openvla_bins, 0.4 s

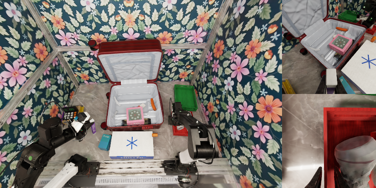R 249 217 941, 5 36 93, 100 4 -7, 22. L -264 151 644, 54 -26 80, 71 65 -27, 14. Camera 897, -2 -64 -77

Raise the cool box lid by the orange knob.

128 105 98 129 127 125 60 128 128 128 128 128 128 0
